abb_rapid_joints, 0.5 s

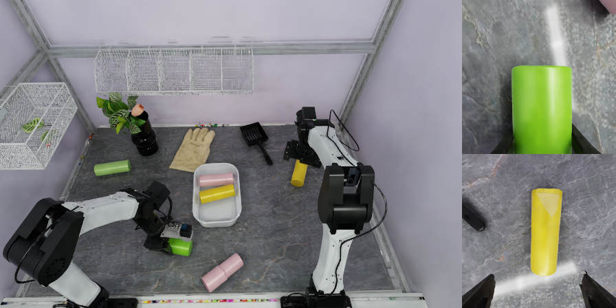R joints 0 117 99 -56 6 18, 456 -322 114, 28 -10 -96, -33 -94 0, 80. L joints -28 94 47 -43 26 71, 186 126 19, -22 -38 -90, -97 18 16, 44. Camera -126 -67 871, 63 0 -77, -1 -100 -1
T_ROB_R: MoveAbsJ [0.0,116.7,99.2,-56.5,5.9,18.4], vmax, fine, tool0;
T_ROB_R: g_MoveTo 79.7;
T_ROB_L: MoveAbsJ [-28.0,94.4,47.1,-43.3,26.4,71.1], vmax, fine, tool0;
T_ROB_L: g_MoveTo 43.8;

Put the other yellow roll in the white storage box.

T_ROB_R: g_MoveTo 80.4;
T_ROB_L: MoveAbsJ [-27.9,90.2,52.8,-53.8,26.0,71.1], vmax, fine, tool0;
T_ROB_L: g_MoveTo 0.5;
